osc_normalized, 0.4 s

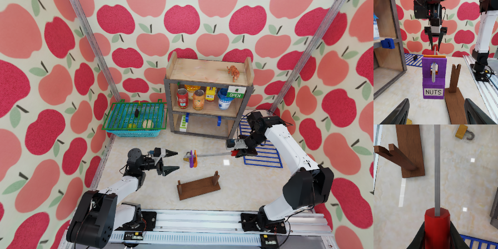R 274 -185 179, -7 41 -91, 99 16 0, 27. L 223 114 193, 16 -99 -2, -99 -16 0, 69. Camera -94 55 867, 62 1 -78, 2 -100 0

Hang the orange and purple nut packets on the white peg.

[0.000, 0.000, 0.000, 0.000, 0.000, 0.000, 1.00, 0.058, -0.096, 0.065, -0.056, -0.042, 0.049, -0.50]
